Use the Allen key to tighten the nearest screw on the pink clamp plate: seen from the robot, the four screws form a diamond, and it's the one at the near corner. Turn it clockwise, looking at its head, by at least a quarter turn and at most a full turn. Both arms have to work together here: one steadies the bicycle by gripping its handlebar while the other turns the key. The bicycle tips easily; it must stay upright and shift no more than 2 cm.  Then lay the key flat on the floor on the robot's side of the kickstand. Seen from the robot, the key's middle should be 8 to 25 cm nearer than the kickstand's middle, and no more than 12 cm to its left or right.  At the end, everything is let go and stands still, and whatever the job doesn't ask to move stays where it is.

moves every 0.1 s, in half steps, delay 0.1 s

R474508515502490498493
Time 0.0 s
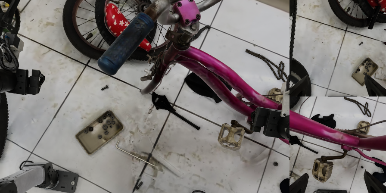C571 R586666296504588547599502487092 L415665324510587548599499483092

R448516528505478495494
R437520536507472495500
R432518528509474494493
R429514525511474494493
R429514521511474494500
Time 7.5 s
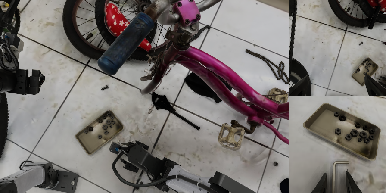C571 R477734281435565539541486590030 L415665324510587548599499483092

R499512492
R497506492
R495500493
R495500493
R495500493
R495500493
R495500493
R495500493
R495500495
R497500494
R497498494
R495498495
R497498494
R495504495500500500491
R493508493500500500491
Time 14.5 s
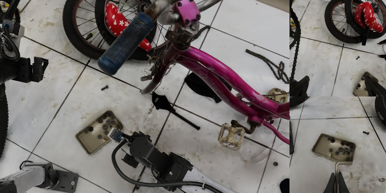C571 R478705286433560544553497585005 L420658336517574565597499476092

R510454531482518534496 L556458539531526490500
R517448536478520538496 L566444541539532489494
R519444535477520541496 L569442534539534489494
R520440535477520543496 L571438524537534489500
R522440533477520543496 L572432518539536491500
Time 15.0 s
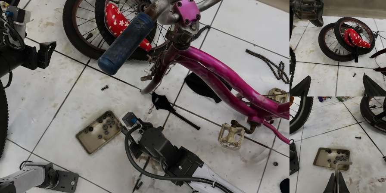C571 R482695293428549549564518575005 L429647346531554578592502462086

R524438532478518545496 L571430510539536491500
R526438532478518545496 L570430504539536493500
R530438529478516545496 L570430494539536493500
R532438529478514545496 L569428488540536495500
R533434527478512547496 L567430478540536495494
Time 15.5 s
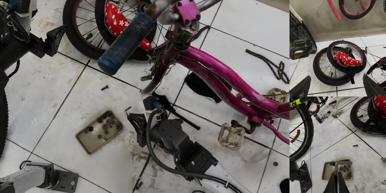C571 R488683301425536556566544561005 L441633352549528583584511446086

R535432524480512548496 L566428472540536497494
R538430522480510548496 L563430464540536499500
R542430519480510548496 L562430460542536499500
R546432516480508548496 L559434453542536499500
R547430514480506548496 L558438447541534501500
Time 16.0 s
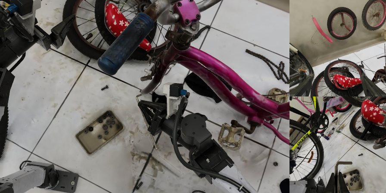C571 R498669308424519563556568548005 L452617350565502576573527437081

R551430511480504548496 L557440441541534501500
R550428509482502548496 L553438436543534502500
R549424503484500548496 L547446435541532503495
R549424499486496545496 L543454433539530503495
R536438498488494537496 L535468445529524503500
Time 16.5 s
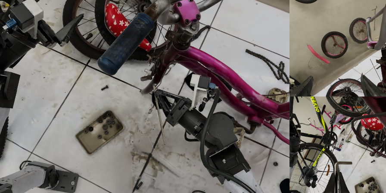C571 R509655311426502568535586536005 L461604342578480559561546435077

R536436496490492534496 L531474446527522503500
R539434493492492534496 L529472444529520503500
R543430492494494534496 L528472442529520503500
R541424491495490531496 L526472440531520503500
R541424491495488527496 L524474439531518505500
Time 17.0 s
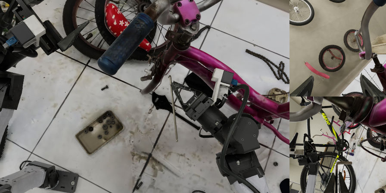C571 R519642311428488569515594531005 L467598334585470544552560439076

R541424493494486525496 L524476439531518505500
R536422496497484519496 L523478437533518504495
R531420501498482513496 L523480435533518502495
R528426507499482506496 L521484437531518503500
R524440520498480498496 L521484437531518503500
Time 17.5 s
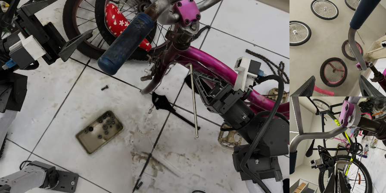C571 R529623311428477566499594533005 L471593324589463527545573449072

R524448530496478491496 L519484436531516503500
R521450537498478486496 L519488438531516503500
R520456545503474483496 L523488437533516502500
R517464548505472481496 L523488437533514502500
R515480550502472479496 L523490445531512503500
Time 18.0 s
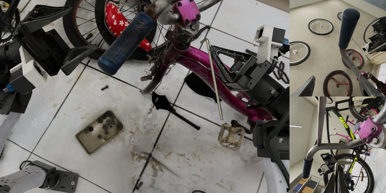C571 R535606319420479556501593536005 L475589311591460507540584462072

R508498535501476484496 L515490461523508502500
R497512529504478487496 L521486472514506501500
R491520528504480489496 L529480481510504500500
R490524532504482491496 L532476484510502498500
R490526532504484491496 L527476491509498496500
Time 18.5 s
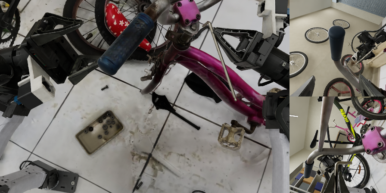C571 R535604325413484546502593536005 L480588306592462499536587467072

R491522530503488493496 L520476496507496495500
R492518526505490493496 L516474499507494495500
R490516522505490495496 L514476500505494495500
R490518522507488495496 L514476500505494493500
R488522524505488495496 L514476500505494493500
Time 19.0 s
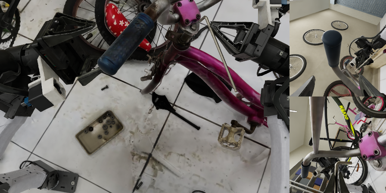C571 R534605329410485541502592539005 L484587305593463497534589469072

R490522522499490496496 L511478502503496493500
R493520518497492496496 L505480503503496495500
R494516511499494496496 L503482504501496496500
R496516511 L500484502501496496500
R496518513 L500484500501496494500
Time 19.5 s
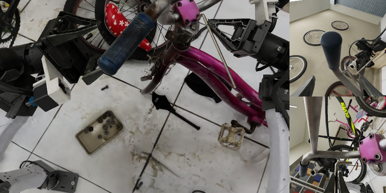C571 R533606330409485538502591541005 L486586305593463497535589470072

R497520515 L500484500501496494500
R497520515 L500484500499496496500
R497520515 L500486500
R497520515 L498484500501496496500
R497520515 L497482496503498493500
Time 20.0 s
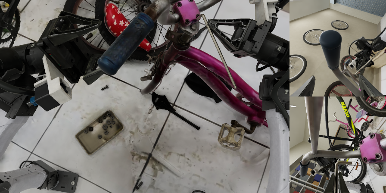C571 R533606330408485537502591541005 L486587305593463498535589470072

R497520515 L498482498501498494500
R498518513 L498482498501498494500
R497512509 L498484498
R498504502 L498484498
L498484500
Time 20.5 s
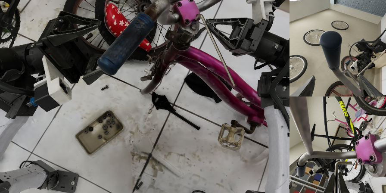C571 R532608332408486537502592540005 L486586305593463497535589470072

L498484500
L498484500
R493508505504500497496 L518472497499498494480
R487514508508500497496 L533464494499498496480
R486516511509500494496 L539462493501496496490
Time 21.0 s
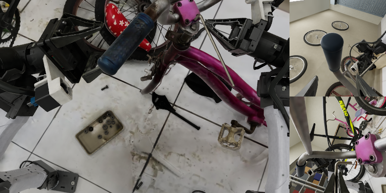C571 R532608332408487536503592540005 L488585304593463497535589469057

R490516512509500494496 L534466496505494495500
R494514511508502497496 L522472500505492495500
R497510509 L519478503503492495500
R499508504 L517480503503494495500
R499510506 L519482503503496495500
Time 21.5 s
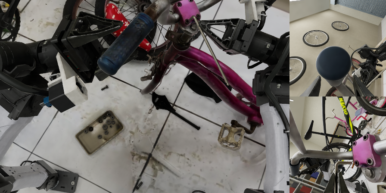C571 R529610333407488534505590544005 L494581303593462497535589469052

R499512508 L517484505
R499514508 L517486505
R501514508 L511488502
R502514510 L510488500
R502516510 L510486500
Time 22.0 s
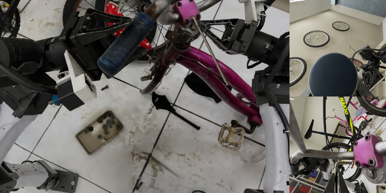C571 R529610333407488534505589545005 L498579303592462497536588470052

R502516510 L511488502500496498460
R502516510 L507492503500496498460
R502516510 L503494504500496498469
R502516510 L503494504500496498468
R501512508 L503494504500496498468
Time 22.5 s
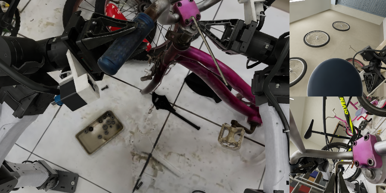C571 R529611333407488534505589545005 L499578303592461497536588470032

R503504504 L503494504
L503494504
L502494502
L502494502
L500494502
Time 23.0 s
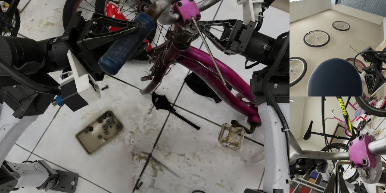C571 R529613334407488535505590544005 L499578303592461498536588470032

L500494502
L500494502
R502496498 L500494502
R500496498 L500494502
R500496498 L500496502
R502496498 L498496502
R502496498 L498496500
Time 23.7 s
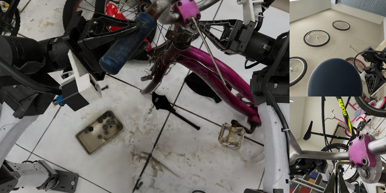C571 R529613334407488535505590544005 L499578303592462498536588470032

R500496498 L498496500
R500498498 L498496502
R500502500 L498496502
R498506502498500500496 L498496500
R498508502496498501496 L498496500
R498506502 L498496502
R498506502 L498496500
R498506502 L498496500
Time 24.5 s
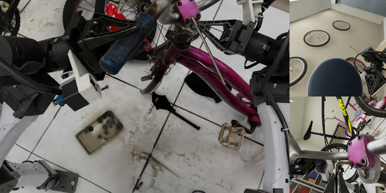C571 R529613334407487535505589545005 L499578303592462498536588470032

R498506500 L498496502
R498506502 L498496502
R498506502 L498496500
R498506502 L498496500
R498506500 L498496500
R498506500 L498496500
R498506502 L498496502
R498506500 L498496502
R498506500 L498496502
R498506502 L498496500
R498504502 L498496500
R498504500 L498496502
R498504500494498499496
R496504499494496499496 L498496500
R493504497496496499496 L498496500
R491502497496494499496
R491504497496496499496 L498496502
R491504497496496499496 L498496500
R491504497496496499496
R491504497496494499496 L498496502
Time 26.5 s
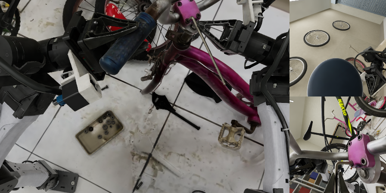C571 R529613334407488535505590544005 L499578303592462498536588470032

R491504497496494499496
R491504497496494499496
R491504497496494499496
R491504497496494499496
R491504497496494499496
R491504497496494499496
R493504497496496499496
R496502499
R495500497
R497500496
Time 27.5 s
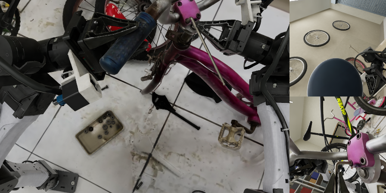C571 R529614335407488535504591542005 L499578303592462498536588470032

R498500498
R495500497
R497498496
R498498498
R497498496
R497498496
R497498496
R498502498500496502496
R496506501497496507496
R498508502496496509496
R498508500492496510496
R498510502490494512496
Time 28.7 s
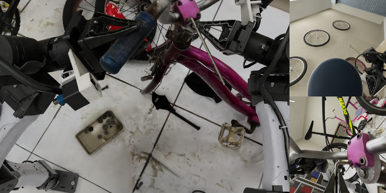C571 R529614335407486534502590543005 L499578304592461498536588470032

R498510502488494512496
R498510502487496508496
R498508502487498506496
R496508503491498504496
R496510503494498503496
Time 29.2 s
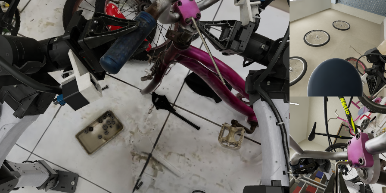C571 R529614335407482532497591541005 L499578304592461498536588470032

R496510501
R496510501
R496510501
R496510501
R496510501
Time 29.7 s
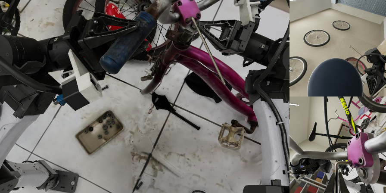C571 R529614335407482532496591540005 L499578304592461498536588470032

R496508501
R496508501
R496508501
R496508501
R496508501
R496506501493504505496
R498504500490510512496
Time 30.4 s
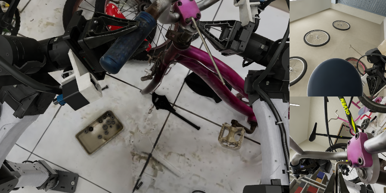C571 R529614335407481533496592540005 L499578304592461498536588470032

R498504500487516517496
R500500500485518521496
R498500500483528519496
R496498499483536519496
R493496495485544517496
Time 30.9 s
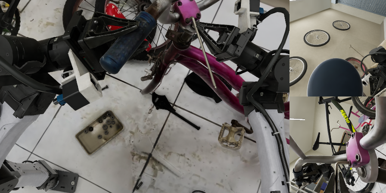C571 R529615335416474547490594533005 L499578304592461498536588470032

R493496495488546512496
R493496495490548510496
R491498496490548510496
R491498496490548510496
R491498496490548510496
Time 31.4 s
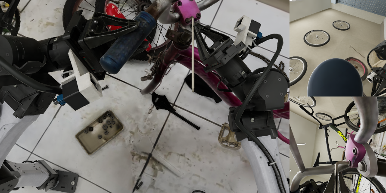C571 R528615334439473574488596525005 L499578304592461498536588470032

R491498497488546510496
R491500497488546510496
R491498497488546510496
R491498497486546511496
R491494497486546511496
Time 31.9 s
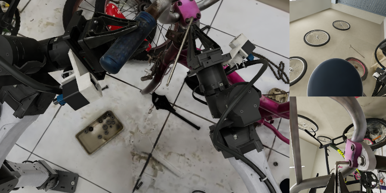C571 R526614333470476592487597521005 L499578304592461498536588470032

R491494497484546511496
R489492498484546511496
R490492500484546511496
R492492499486546513496
R492492499486546515496
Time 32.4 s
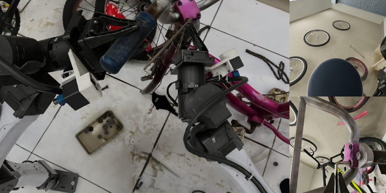C571 R525614333503485599485598516005 L499578304592461498536588470032

R490494500486546515496
R490494500487546517496
R490494500487546517496
R492492499489546518496
R493494497495532515496
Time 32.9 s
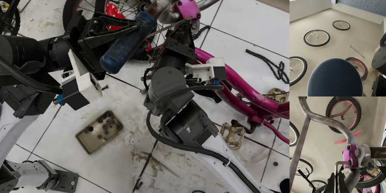C571 R523613334536497593483598510005 L499578304592461498536588470032

R495496495502516514496
R495496495505504507496
R493498495502498502496
R497486492498496498496
R500474490495494495496
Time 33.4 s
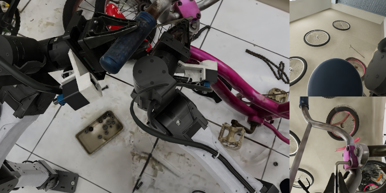C571 R523613334545500589478597511005 L499578304592461498536588470032

R504460487495494497496
R507450484496494499496
R511442482
R515434479508496509496
R516434477512496510496 L501502496
